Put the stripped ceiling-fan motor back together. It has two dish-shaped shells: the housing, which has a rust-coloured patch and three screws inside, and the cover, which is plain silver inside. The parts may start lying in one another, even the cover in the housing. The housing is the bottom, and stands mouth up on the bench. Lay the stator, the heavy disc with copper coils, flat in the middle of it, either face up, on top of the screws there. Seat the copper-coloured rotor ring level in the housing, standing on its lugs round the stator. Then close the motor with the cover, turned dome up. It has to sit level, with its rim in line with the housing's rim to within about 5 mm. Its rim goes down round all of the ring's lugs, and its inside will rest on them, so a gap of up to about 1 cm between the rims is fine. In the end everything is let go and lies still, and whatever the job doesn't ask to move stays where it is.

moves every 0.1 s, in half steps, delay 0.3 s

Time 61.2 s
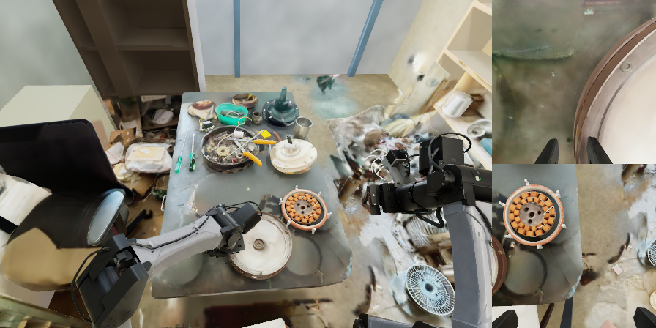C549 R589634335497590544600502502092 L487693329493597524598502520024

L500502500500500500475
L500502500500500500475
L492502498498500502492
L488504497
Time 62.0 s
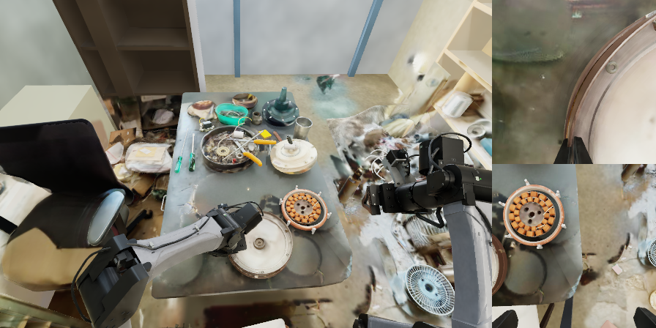C549 R589634335497590544600502502092 L489693330496597526598499519004

L490502494
L492502494
L492502494
L492502496
L492502496
L492502496
L492502496
L492502494
L492502496
L492502496
L492502496
L492464496
L492424496
L490388500
L495358512504496496497
L498368548515490485497
L492390574523484477497
L486416577523484477497
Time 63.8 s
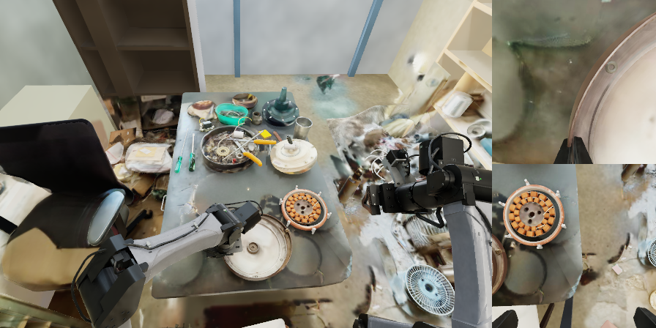C549 R589634335497590544600502502092 L482688325485598516597511520004

L478428581525482477497
L484432589529482475497
L494434594533484474497
L489436600535484474497
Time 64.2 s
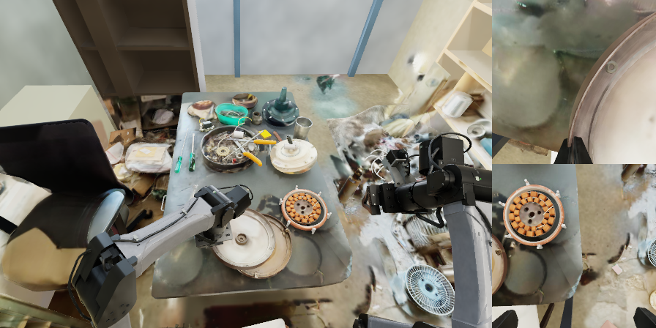C549 R589634335497590544600502502092 L474681329480597511594516529004

L485438605537484474497
L489442604537486476497
L485442609537484478497
L484444615537484478497
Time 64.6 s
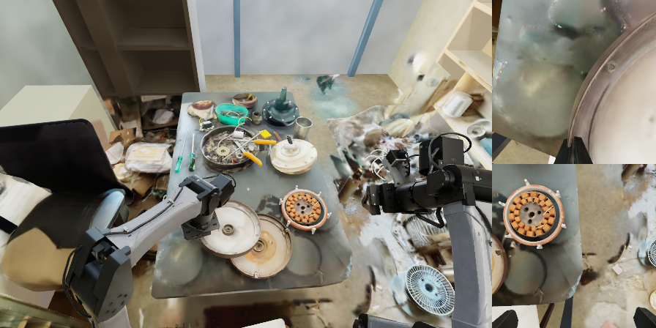C549 R589634335497590544600502502092 L463680335478597507590517540004

L487448613537484480497
L477450611537484482497
L473450611537482484497
L479448611537484484497
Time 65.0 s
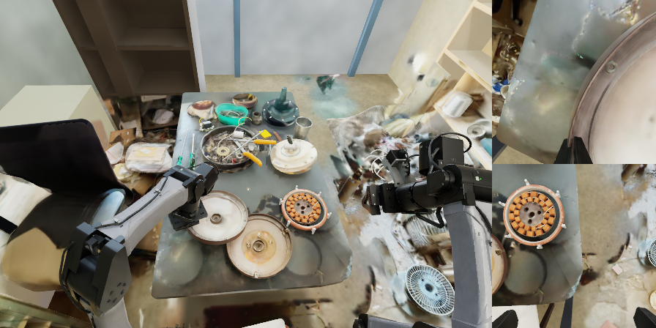C549 R589634335497590544600502502092 L454679342478597506585516550004

L477462613539484486497
L475476613539486486497
L487476602539490488497
L503494598541496486497
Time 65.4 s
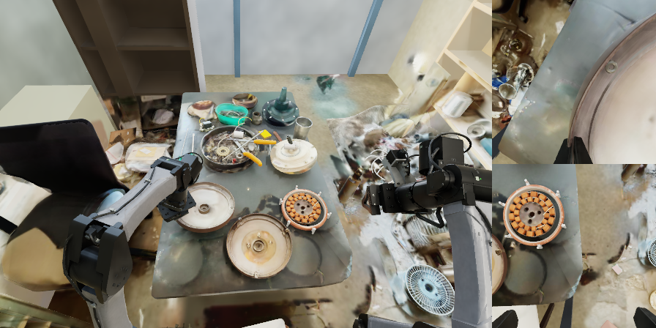C549 R589634335497590544600502502092 L444680349478597503578516560004

L521510595545500486497
L530502592547504486497
L530512588545504486497
L530508592545504486497
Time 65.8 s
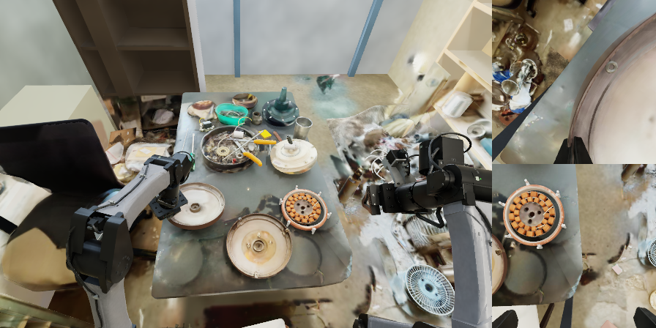C549 R589634335497590544600502502092 L438685351477597498573519565004

L532510594547502486497
L531498596547502486497
L530502590543502488497
L528504583541502488497
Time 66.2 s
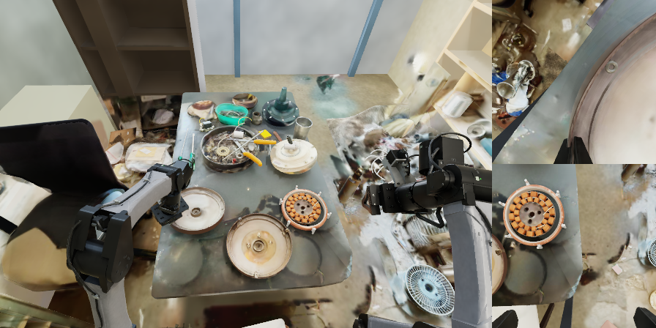C549 R589634335497590544600502502092 L437692351477597499574518565004

L528506579537502490497
L526508575535502490497
L527508573533502490497
L525512569530502491497
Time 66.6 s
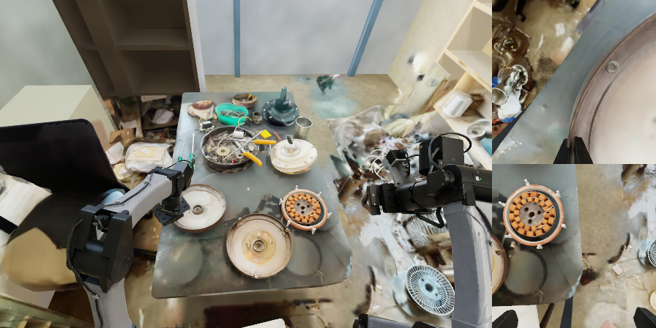C549 R589634335497590544600502502092 L438695353478598503574514566004

L525514565528502491497
L523518563528502491496
L523516561526502491496
L523510559526502493496
